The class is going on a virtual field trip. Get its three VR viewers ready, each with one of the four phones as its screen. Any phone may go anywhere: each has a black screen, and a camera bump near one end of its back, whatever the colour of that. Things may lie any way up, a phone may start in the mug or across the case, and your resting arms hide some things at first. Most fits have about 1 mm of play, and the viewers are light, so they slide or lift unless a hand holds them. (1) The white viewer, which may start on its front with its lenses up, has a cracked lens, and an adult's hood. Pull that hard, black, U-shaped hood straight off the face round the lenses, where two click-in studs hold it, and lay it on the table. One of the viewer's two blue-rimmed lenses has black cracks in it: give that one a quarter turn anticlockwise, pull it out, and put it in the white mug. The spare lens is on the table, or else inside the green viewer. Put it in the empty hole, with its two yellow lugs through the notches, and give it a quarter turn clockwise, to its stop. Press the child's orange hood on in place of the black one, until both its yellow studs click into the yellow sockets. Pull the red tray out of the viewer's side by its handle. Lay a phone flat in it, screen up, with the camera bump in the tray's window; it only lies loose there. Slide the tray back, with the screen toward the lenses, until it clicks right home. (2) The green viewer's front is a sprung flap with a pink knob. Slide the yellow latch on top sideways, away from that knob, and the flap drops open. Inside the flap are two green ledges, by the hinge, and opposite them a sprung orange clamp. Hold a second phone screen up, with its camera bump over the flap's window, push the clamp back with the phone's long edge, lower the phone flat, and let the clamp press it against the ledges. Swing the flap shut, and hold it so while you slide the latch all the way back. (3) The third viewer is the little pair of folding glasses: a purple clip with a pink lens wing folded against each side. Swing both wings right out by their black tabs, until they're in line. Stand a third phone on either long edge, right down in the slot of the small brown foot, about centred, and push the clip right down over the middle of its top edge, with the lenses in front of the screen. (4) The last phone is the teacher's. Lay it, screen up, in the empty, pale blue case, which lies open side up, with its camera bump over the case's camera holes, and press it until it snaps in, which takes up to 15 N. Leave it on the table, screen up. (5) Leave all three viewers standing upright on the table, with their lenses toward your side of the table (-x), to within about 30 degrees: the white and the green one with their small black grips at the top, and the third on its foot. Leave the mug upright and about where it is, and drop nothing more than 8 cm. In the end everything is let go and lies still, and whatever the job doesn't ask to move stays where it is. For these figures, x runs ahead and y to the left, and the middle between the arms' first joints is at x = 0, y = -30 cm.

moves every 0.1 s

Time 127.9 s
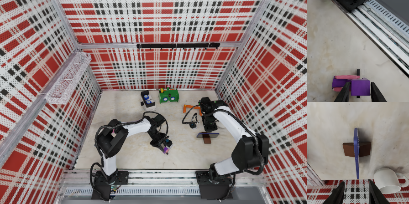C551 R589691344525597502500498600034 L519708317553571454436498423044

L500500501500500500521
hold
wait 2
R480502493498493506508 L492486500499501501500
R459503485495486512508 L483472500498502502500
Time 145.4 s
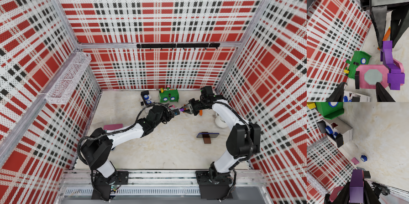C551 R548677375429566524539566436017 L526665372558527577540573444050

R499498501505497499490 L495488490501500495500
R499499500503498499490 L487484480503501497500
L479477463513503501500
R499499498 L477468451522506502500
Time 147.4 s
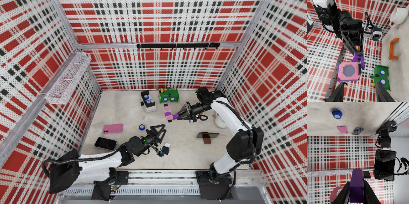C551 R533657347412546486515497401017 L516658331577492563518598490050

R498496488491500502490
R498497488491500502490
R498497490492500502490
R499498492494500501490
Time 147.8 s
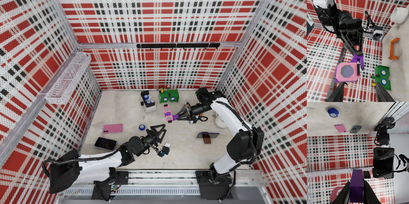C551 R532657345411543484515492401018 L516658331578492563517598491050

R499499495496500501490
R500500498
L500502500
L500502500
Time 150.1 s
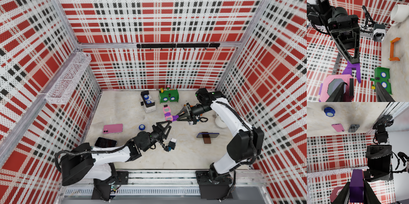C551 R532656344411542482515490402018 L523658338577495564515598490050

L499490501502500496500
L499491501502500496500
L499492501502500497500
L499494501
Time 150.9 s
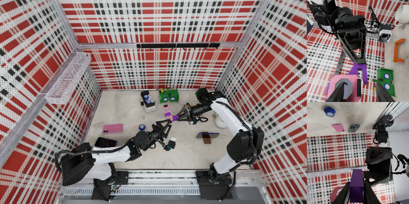C551 R532656344411542482515490402018 L523656338577491564519598492050

hold
L500501500499500500460
L500501500499500500460
L500501500499500500470
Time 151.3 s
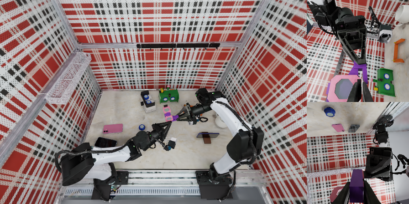C551 R532656344411542482515490402018 L523656338577491564519598492008

L500501500499500500490
L500501500500500500495
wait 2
R499499507513498501490
R498498515526496503490
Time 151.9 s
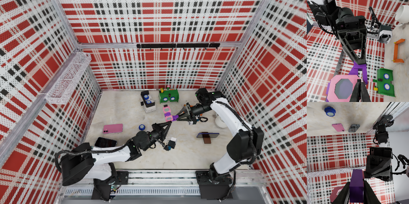C551 R532656345411542483516493401018 L523656338576491564519598492005

R497496519536494504490
R497494519542493505490
R497490518544493505490 L501500498
R497487517545494506490
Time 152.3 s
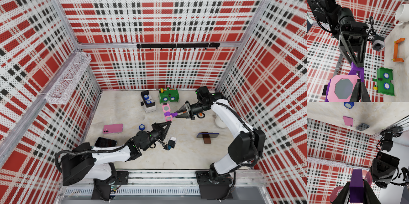C551 R530655350409541491521527406017 L523656339576491564519598491005

R497484515546493506490
R496482514546493506490
R496480513546493506490
R496479511547493506490
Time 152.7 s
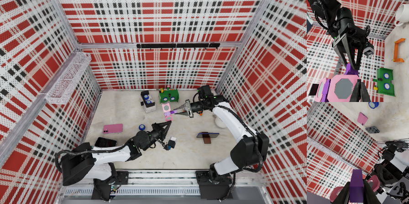C551 R529652354407537499524560424017 L523656339576491564519598491006

R496478510548493507490
R496476508548493507490
R496475506548493506490
R496475504548493506490
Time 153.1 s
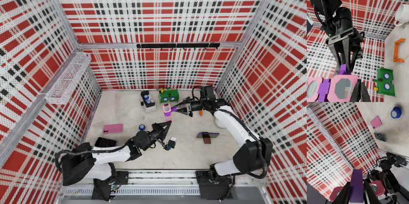C551 R528648356405529506523585453018 L523656338576491564519598492006

R497475502547493506490
R497476500546494506490
R498482498536495504490
R499487497526497503490
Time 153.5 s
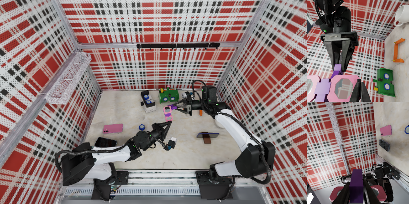C551 R528643356403522509520597485017 L523656338577491564519598492006

R499491497518498501490
R500494497513499501490
R500495497511500500490
R500495497509500500490
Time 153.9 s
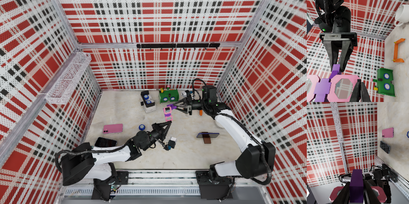C551 R527642356402520509519598492017 L523656338577491564519598492006

R500496497508500500490
R500497497506501500490
R500498498505501500490
R500498500504501499490
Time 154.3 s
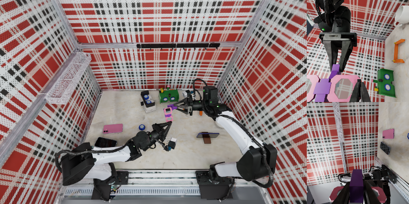C551 R528642355402519510519598495017 L524656338577490563518598493006

R499498501504500499490
R499499501504500499490
R499499501503500499490
R499499501503500499490 L499501501498500500540
R499499501503500499490 L499501501498500500540
R500498502 L500500501499500500532
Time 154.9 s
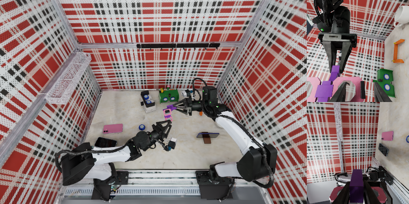C551 R527642355403520510520598502017 L524656338577491563518598492046

R502497502497501501490 L500500501499500500506
R502496502495501501490
R502496501495501502490
R501496501496501502490
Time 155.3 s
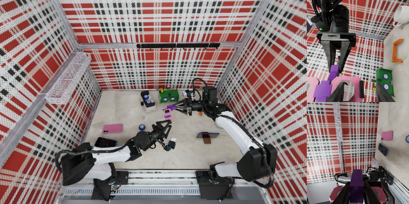C551 R527643355403520510521598499017 L523657338577492563518598491050

R500496501497500501490 L500498500
R500496501 L494500495500499500500
R500497500 L488503490500499501500
L482505485
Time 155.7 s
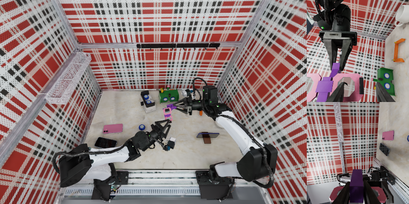C551 R527641355403520511520598498017 L521655337576490564520598492050

L479512482
R517520492500499488490 L484514484499500503500
R533539484499499476490 L490512487499501502500
R551548481501499466490 L496511492
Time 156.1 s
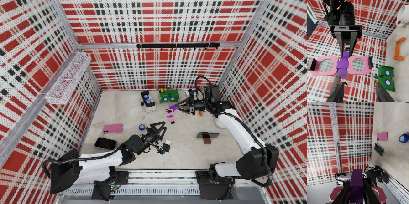C551 R533643355405529513530596501018 L516654333576488564522597493050

R560556477500498459490 L499513495499501503500
R564557476500498456490 L501514496499501504500
R566554475500498456490 L501514496499501503500
R567552475500498456490 L501513496499501503500
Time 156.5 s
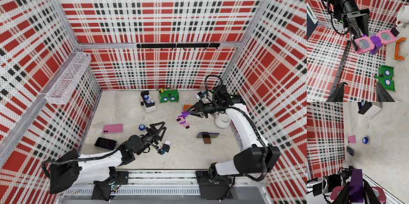C551 R552656353424562519563577503018 L515654333576489564521597492050

R569550477499499456490 L501513496499501503500
R570545480501500456490 L501510497
R571541483503500457490 L501505498
R571541481503501457490 L500503499
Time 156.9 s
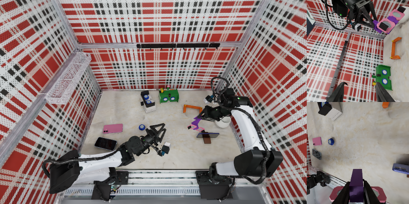C551 R571667350454585525588547503018 L515657332577491564519598491050

R572542482501502456490
R570540483501502458490
R570538485501502459490
R555538487500502468490
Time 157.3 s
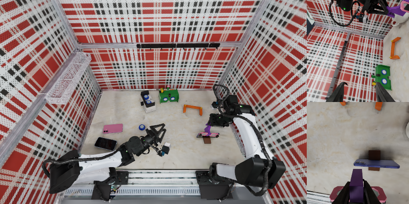C551 R590678346487595528599513501018 L515657332577491564519598491050

R539538489499501477490
R522531490497500487490
R512524490496500493490
R507514492497500495490
